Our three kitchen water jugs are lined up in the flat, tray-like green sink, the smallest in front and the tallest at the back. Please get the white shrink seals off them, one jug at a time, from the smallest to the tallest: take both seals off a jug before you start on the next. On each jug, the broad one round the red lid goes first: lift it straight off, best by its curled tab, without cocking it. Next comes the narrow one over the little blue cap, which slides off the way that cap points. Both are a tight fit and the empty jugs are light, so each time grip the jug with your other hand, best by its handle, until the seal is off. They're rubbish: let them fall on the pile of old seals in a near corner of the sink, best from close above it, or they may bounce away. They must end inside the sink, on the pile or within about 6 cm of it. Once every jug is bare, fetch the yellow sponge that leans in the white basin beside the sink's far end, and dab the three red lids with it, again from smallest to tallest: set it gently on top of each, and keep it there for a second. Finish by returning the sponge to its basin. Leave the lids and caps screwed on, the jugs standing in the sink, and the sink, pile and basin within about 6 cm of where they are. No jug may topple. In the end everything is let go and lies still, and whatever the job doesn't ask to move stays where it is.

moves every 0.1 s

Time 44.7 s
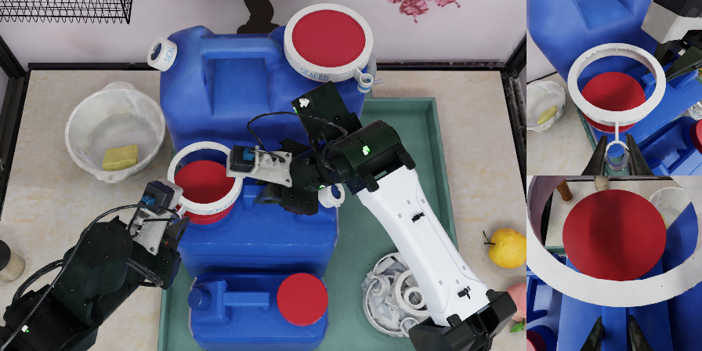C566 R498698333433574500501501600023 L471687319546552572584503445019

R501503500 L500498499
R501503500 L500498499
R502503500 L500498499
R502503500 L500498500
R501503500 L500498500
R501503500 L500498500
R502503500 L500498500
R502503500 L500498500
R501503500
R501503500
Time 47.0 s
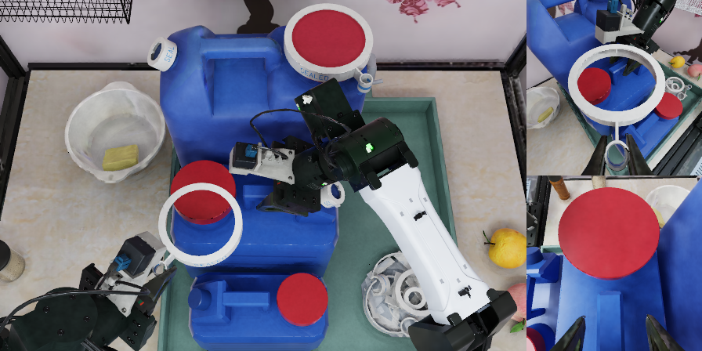C566 R500695335433574502503500600057 L471674296556549566574505433019

R514458492500498514500 L516513484496503509490
R513461488497496519500 L521519489495502510490
R508470487496495517500 L517516494496501509490
R506471488497495518500 L522514495497501508490
R503473489498495518500 L527514494498501508490
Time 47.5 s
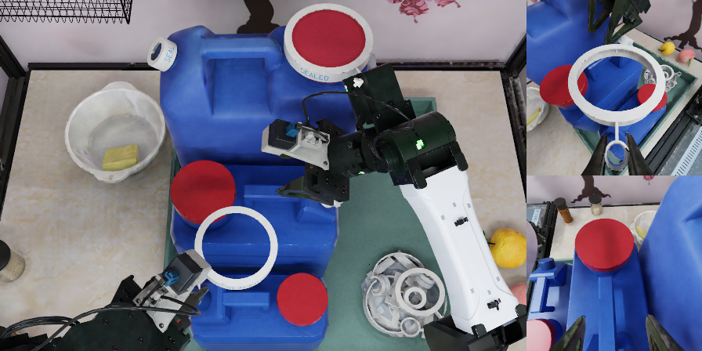C566 R506684335423563505506499600057 L480677291556557560569508428019

R505474491498495519500 L534514491499503508490
R502478495500496515500 L524512495499501506490
R501480496500497514500 L523512498500500506490
R499483495500497513500 L527511498500501505490
R502484495499498514500 L537511497501502505490
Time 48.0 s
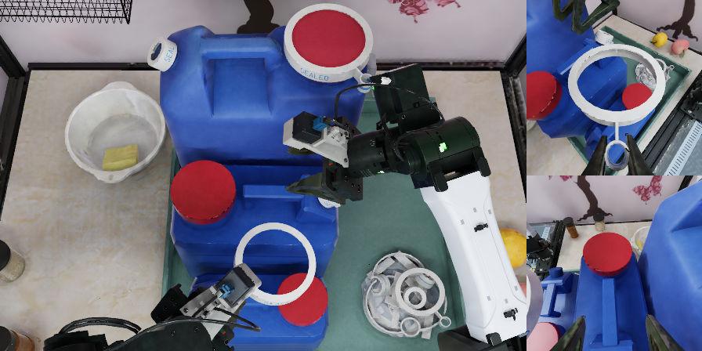C566 R510679335414552504506502600057 L494682288556563555563511423019

R502485497499498512500 L530511497501502504490
R501485497500498511500 L531512499501501504490
R500487497500498511500 L532511500501501503490
R502489496499499511500 L540513499501502504490
R501489496499499510500 L531513499501501504490
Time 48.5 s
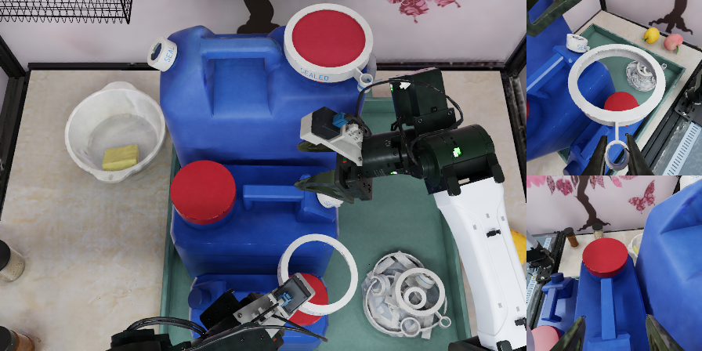C566 R513677335411545507509504600057 L508687286555566551559514420019

R501488497500499510500 L530516500501501504490
R500489497500499510500 L531516501501501503490
R502491497499499510500 L538517501501502503490
R501491497499499509500 L531516501501501503490
R501490497500499509500 L530520502501502504490
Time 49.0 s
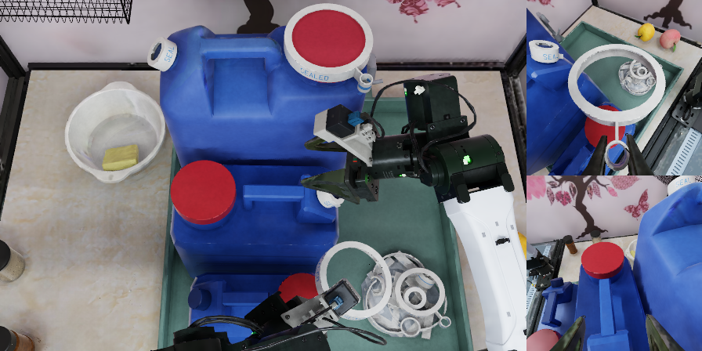C566 R515676336408539509512505599057 L520693286553569550556515419019

R501491497500499509500 L530522503500502504490
R502492497500499510500 L536525504500503505490
R501491497500498508500 L528523502500503504490
R501492497500498508500 L527527502500503505490
R501492497500498508500 L527528504500503505490
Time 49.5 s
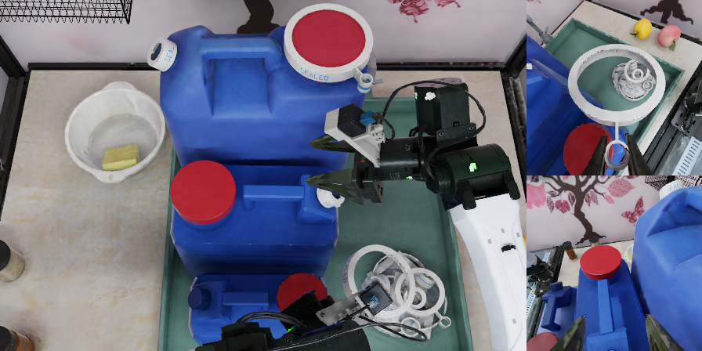C566 R517676336407534511514506599057 L530700287552571548555516418019

R502494497500499509500 L532533506499503506490
R501492497500499508500 L526529504500503505490
R501491496501498508500 L523531505499503505490
R501491497501498508500 L522530508500503505490
R503494497500499508500 L527536511499503505490
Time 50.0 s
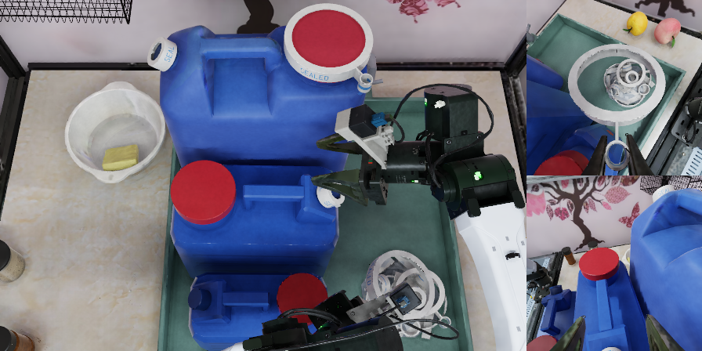C566 R519677337405529514517508598057 L541711289550574545551517416019

R501494497500498507500 L521533509500503505490
R501493496500498507500 L519536509499503505490
R501492496501498507500 L519535510499503505490
R503494496500499507500 L523541512499503505490
R502493496500498506500 L518536510499502505490
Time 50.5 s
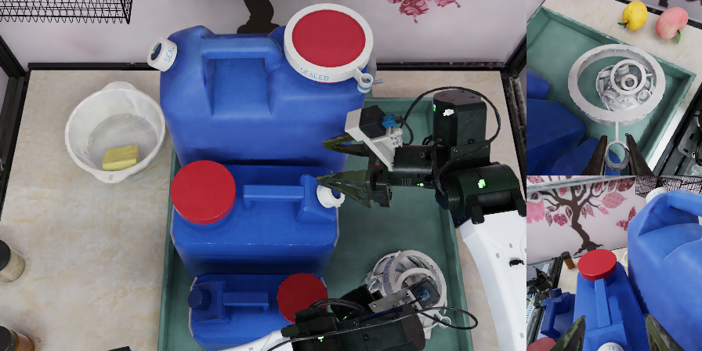C566 R521677337405525516520510598057 L549723293548577543549517415019

R502493496501498506500 L515538509499503505490
R501494496501498506500 L514533509500503504490
R502496495500498506500 L514532510500503504490
R501494496500498506500 L513532510500502504490
R500494496501497505500 L510530508500502504490
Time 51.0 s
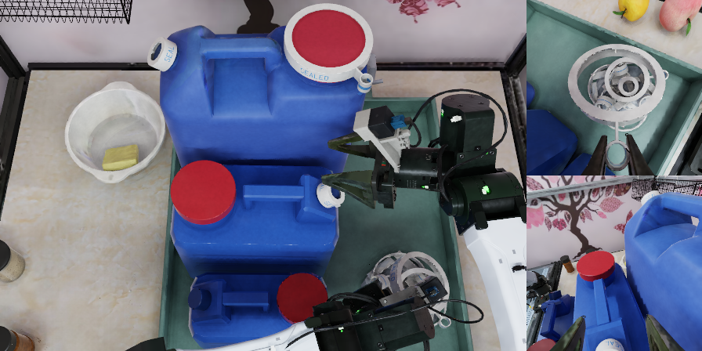C566 R523677337404522518521512597057 L554733296547578541547517414019

R500494496501497505500 L507525507500502504490
R500495495501497504500 L506521506500502503490
R500495495501497504500 L505519505500502503490
R499495495501497504500 L504519505500502503490
R499496495501497504500 L503520504500502504490
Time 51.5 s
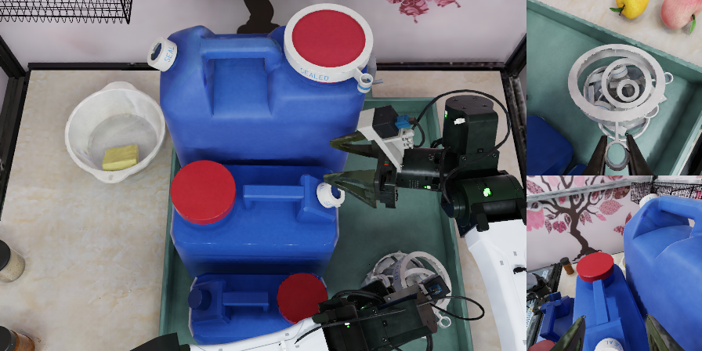C566 R524677337404520519522512597057 L557738297547579540546517413019

R499496495500497504500 L503521504500501504490
R499496495501497504500 L502521505500501504490
R499495495501497503500 L501518504500501504490
R498495494501497503500 L500515503500501504490
R498495496501497502500 L499513502500501504526
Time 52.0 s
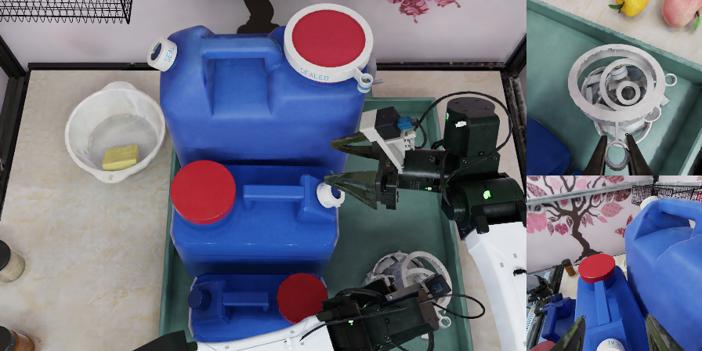C566 R524677337403518518521513597057 L558740298547579540546517413019

R499497497 L499512501500501504526
R499499498 L498514501500501504522
L497515501500501504500
L496515501500501504500
L496512501499501504500
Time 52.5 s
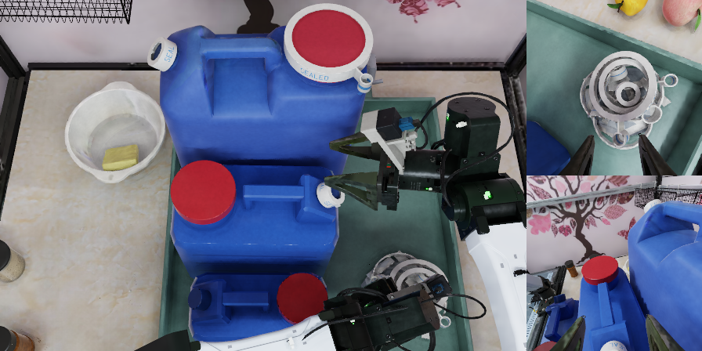C566 R523676336403517516519512597057 L558741298546579539545517412044

L496508500
L497506499
L497504498
L497502498
L497503499
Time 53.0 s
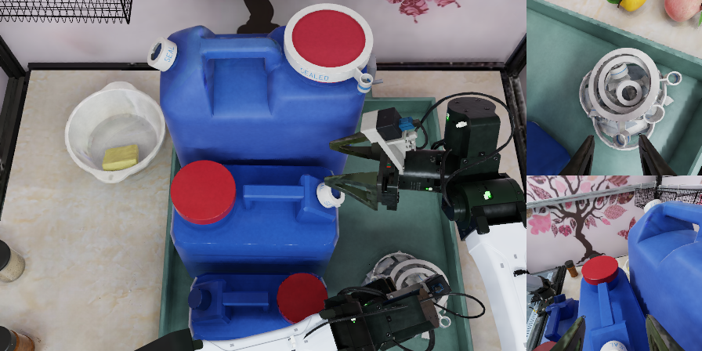C566 R523676336403517516519512597057 L558742299545580539544518412044

L497502499
L498501499
hold
hold
hold
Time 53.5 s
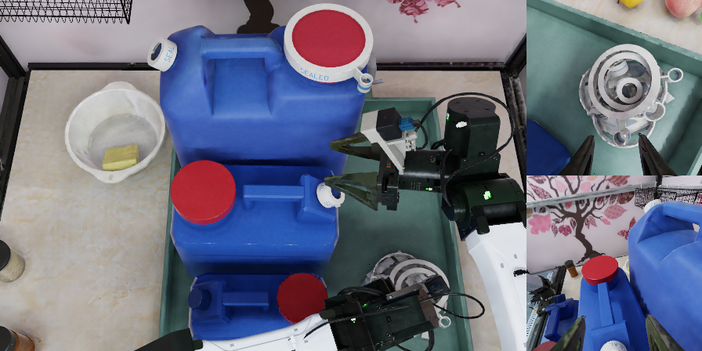C566 R523676336403517516519512597057 L557743299544581538544518412044

hold
R503501501499501501514 L500490499501501499508
R505501501499502503515 L500480499501503499508
R509502502499503504509 L498465498501505499505
R512502501498504506500 L498450498502507498500
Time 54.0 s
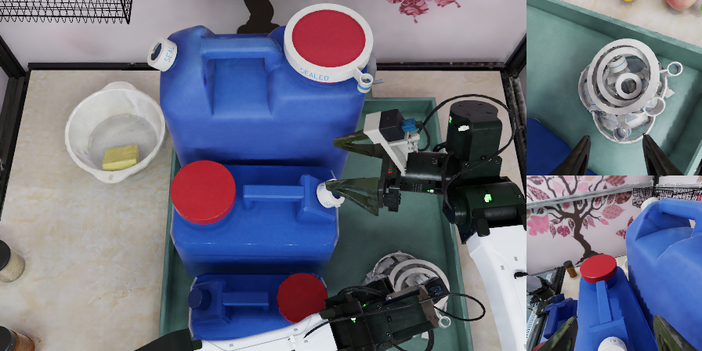C566 R524677336403516518520513597071 L556743298543582537542519411051

R511499501499503506500 L499443500503506496500
R510497499499502507500 L492439501503507496500
R510497499500502507500 L484436501502507496500
R512499499499502507500 L480432502502508495500
R511499499499503507500 L476430503502508494500
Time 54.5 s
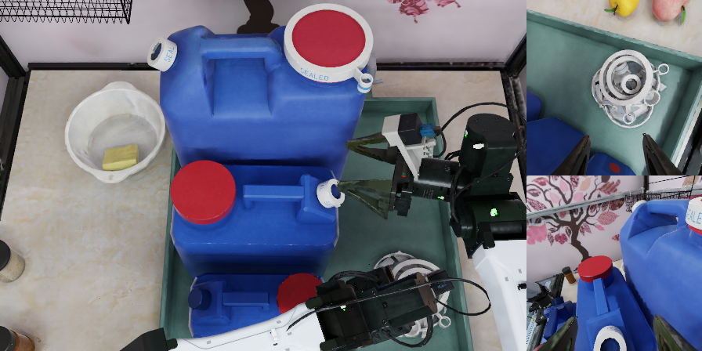C566 R529679337403510523524518595071 L553728299545582534534519408052

R510498498500503507500 L474432503502509494500
R510499497500503507500 L473436502502509494500
R509498497500503507500 L472439502501509494500
R509499497500503506500 L471441503501509494500
R508500496500503506500 L470442503501509494500
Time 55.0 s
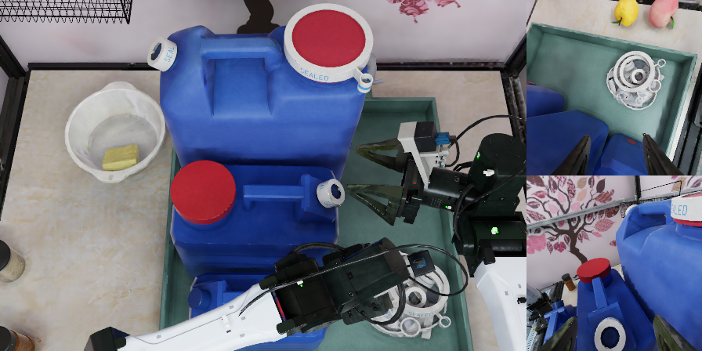C566 R533680336404504527527522594071 L543712303550582530526519405052

R508502495500503506500 L469442503502510494500
R507503495500504507500 L467443503502510494500
R507502495500504507500 L467445503502510494500
R506502494501504507500 L465448505502511493500
R506502494501505507500 L464450505502511493500
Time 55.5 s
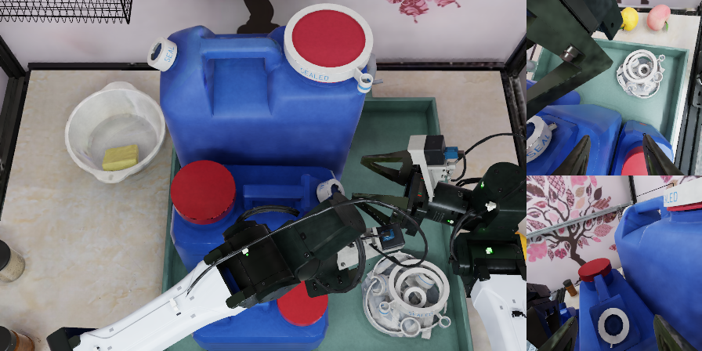C566 R535684333405498530529526592071 L532699307554580526520518404052

R505504494501506507500 L464453505502511493500
R504506495501506508500 L465455508503512492500
R504507496501507508500 L466459510502513492500
R504506497501508508500 L469464509502513492500
R503506497502508509500 L473472513502513492500
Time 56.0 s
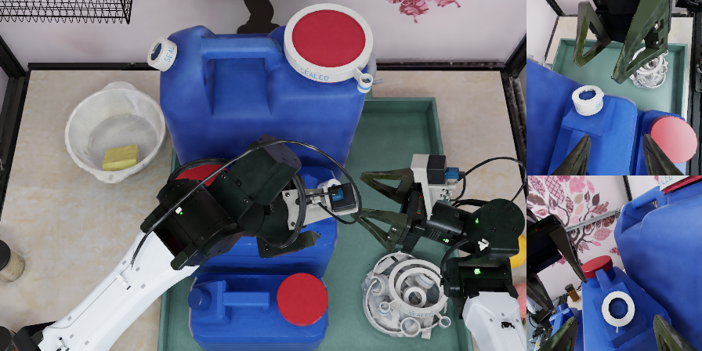C566 R536690330407492535530532590071 L517688318560577521512517402052

R502506497503509510500 L477484515501514494500
R501507498502508510500 L480492516500514494500
R501502500502507508500 L489493510501512495500
R501500502502506507500 L495500506500511496500
R502502503502506507500 L499501504500510496500
